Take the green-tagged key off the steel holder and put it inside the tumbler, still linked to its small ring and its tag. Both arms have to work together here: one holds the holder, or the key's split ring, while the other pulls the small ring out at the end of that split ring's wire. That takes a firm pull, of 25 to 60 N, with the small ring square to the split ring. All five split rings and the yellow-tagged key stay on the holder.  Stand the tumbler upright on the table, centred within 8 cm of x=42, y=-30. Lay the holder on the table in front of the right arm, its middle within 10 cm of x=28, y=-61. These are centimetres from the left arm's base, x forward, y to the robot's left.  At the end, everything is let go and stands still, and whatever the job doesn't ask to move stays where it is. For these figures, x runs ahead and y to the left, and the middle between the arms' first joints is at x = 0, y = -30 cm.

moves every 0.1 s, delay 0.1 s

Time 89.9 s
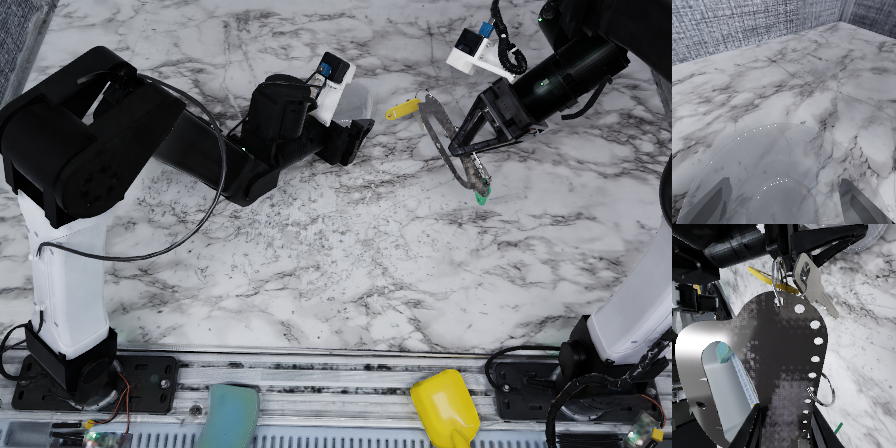C562 R537639350429568480551569551032 L505665388558539571578499437078

R499497499
R500497499
R500497499
R500498499
R500498499
R500498500
R500498500 L500501500500500500517
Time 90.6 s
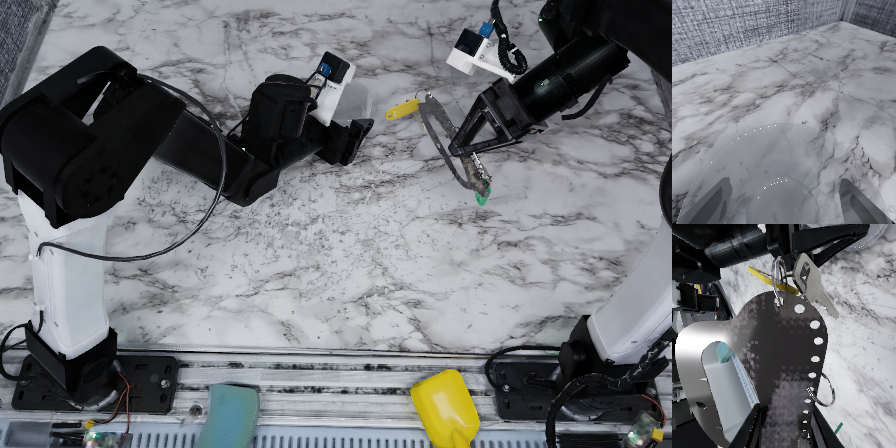C562 R537639350429568479551569551032 L505665388558539571578499437078

R500498500 L500500500500500500517
R500498499 L500500500500500500513
R500498500 L500502499
R499498500 L500502499
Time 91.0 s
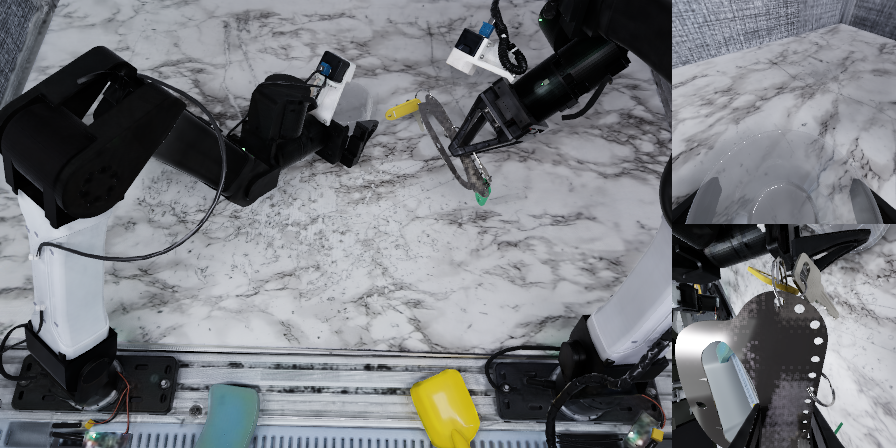C562 R537639350429568479551569551032 L505664388558538572578499437093

R499498499 L499503499
R500498499 L490497489
R500498499 L482492478
R499498499 L477489471
R500498499 L478484473
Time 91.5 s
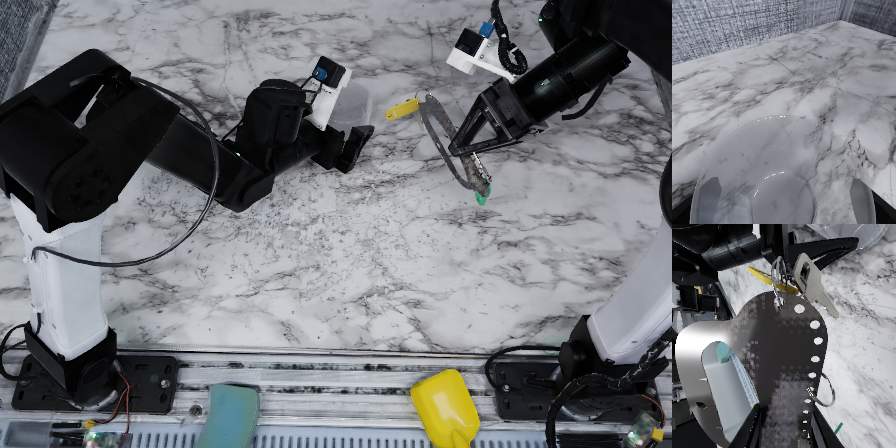C562 R537639350429568479551569551032 L501663383558539571578499437093

R500498499 L482486476501501501500
R500498499 L483492476503507506500
R500498500 L483496475505513511500
R500498499 L485495474508518515500
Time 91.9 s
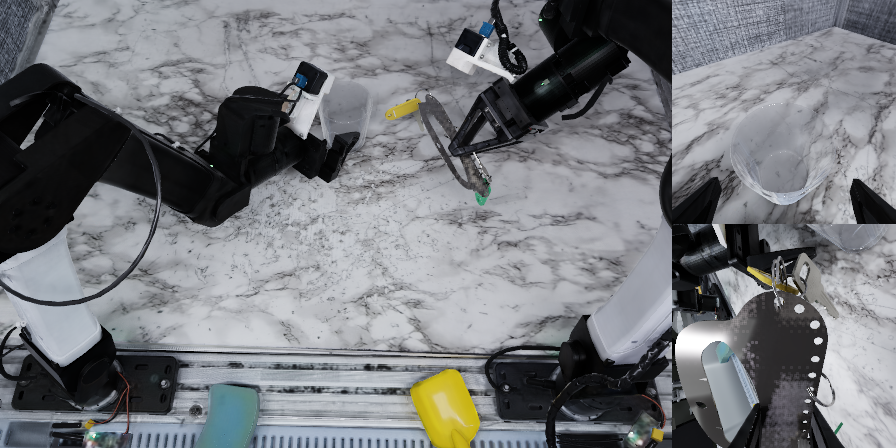C562 R537639350429568479551569551032 L497657377560537571575505434093

R500498499 L485495473508520517500
R500498500 L486498471508522519460
R500498500 L488500469507523520460
R500498500 L489503467506523520465
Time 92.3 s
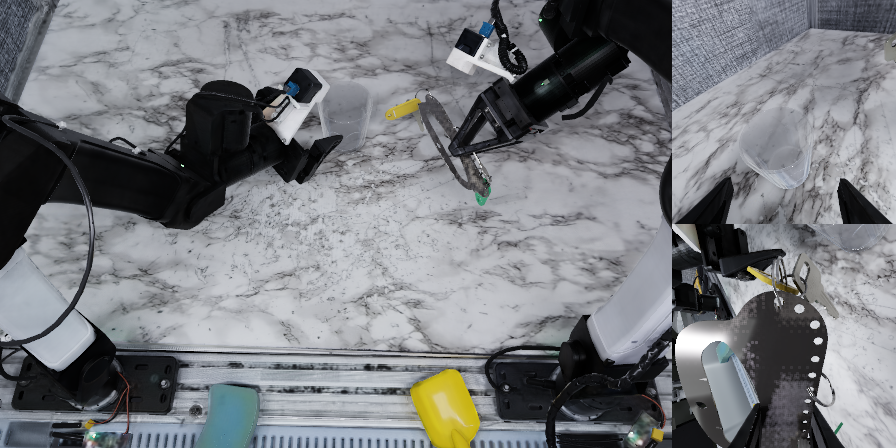C562 R537639350429568479551569551032 L494650372568535565560524424054

R500498500 L490505466505523521486
R499498500 L490506465504523521492
L490506466504523521500
L491504466504523521500
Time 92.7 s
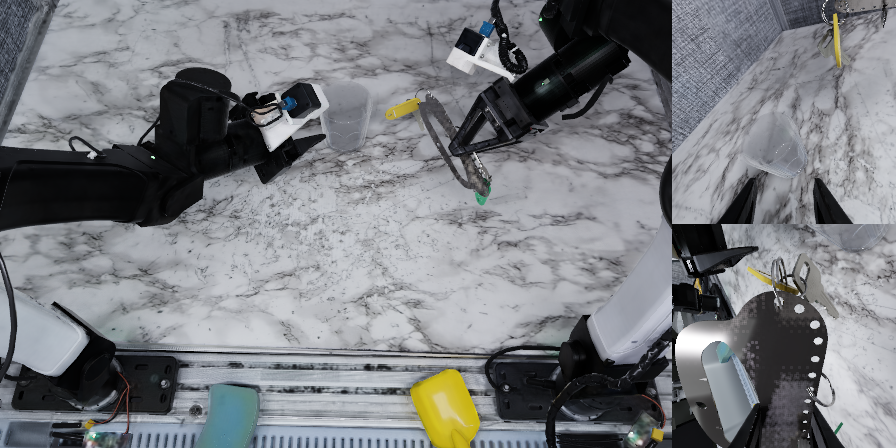C562 R537639350429567479551569551032 L492645365573540555539543418041

L494500468505523520500
L496495470505524520500
L496495470505523520500
L496496469504523520500
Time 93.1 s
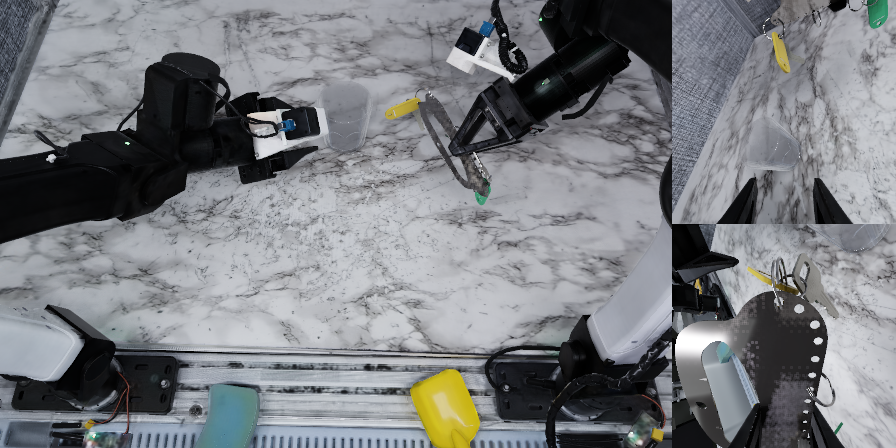C562 R537639350429567480551569551032 L492639359576546545513558420041

L495497468504523520500
R488498499500499503490 L497497467503523520500
R475498499500497505490 L498496467503523520500
R466498500500497507490 L499495465503524520500
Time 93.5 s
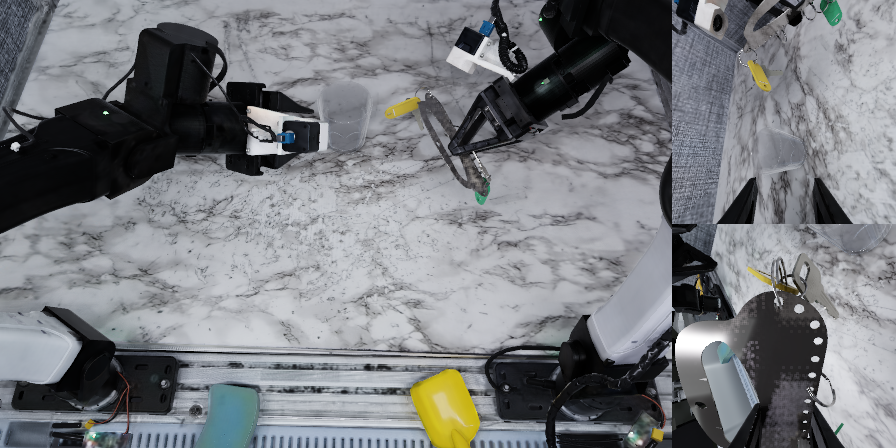C562 R535638350428566479549570552032 L492633354575554537487568428041

R460498501500496508490 L499495465503523520500
R461499504499498509490 L499495465503523520500
R461501506499498509490 L499496465503523520500
R460502507498498509490 L498497468503521521500
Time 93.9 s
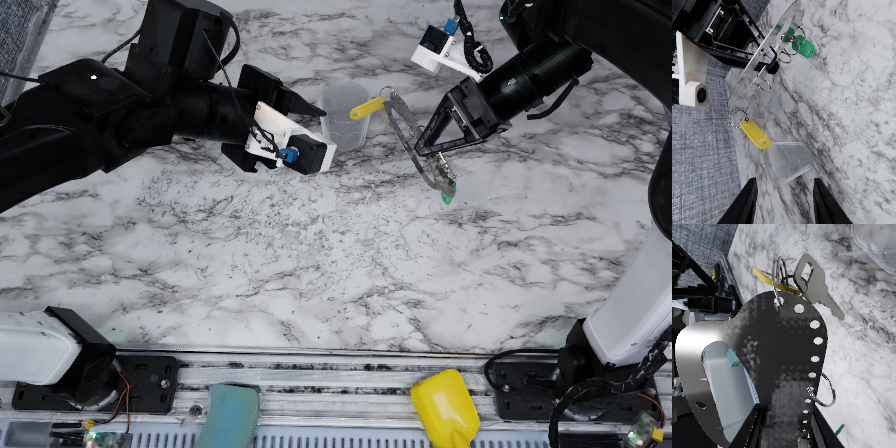C562 R523636348424561475540573555032 L495625348574561528462572443040

R461504508498498508490 L498501471502519522500
R471504508498499506490 L495509477499514519500
R475504508499500506490 L494512479498512518500
R478504508499500505490 L493513480497510516500
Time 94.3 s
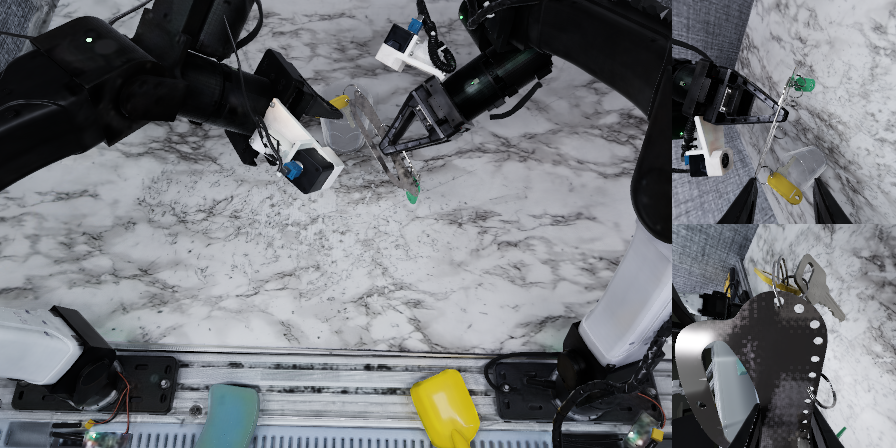C562 R514636348422556472534576556032 L498621344569569522443571458040

R478505508499500505490 L495510481498510515500
R479506507499499504490 L495508483497508513500
R484506507499500503490 L493510485496506511500
R489505507 L494512487496505511500
